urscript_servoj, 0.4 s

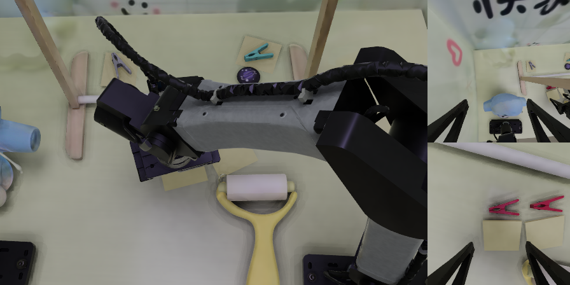R joints 65 103 64 -40 12 45, 180 -3 46, 27 9 -96, 32 -95 0, 82. L joints 12 76 99 -84 6 11, 274 351 322, 49 0 -87, -1 -100 -1, 93. Camera -100 -87 703, 43 3 -90, 5 -100 -1
servoj([1.1382, 1.7974, 1.1216, -0.6998, 0.2101, 0.7904]) # right
rq_move(30) # right
servoj([0.2164, 1.3295, 1.7221, -1.4582, 0.1066, 0.1960]) # left
rq_move(0) # left

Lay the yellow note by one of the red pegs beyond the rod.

servoj([1.1456, 1.7823, 1.0746, -0.6700, 0.2307, 0.8094]) # right
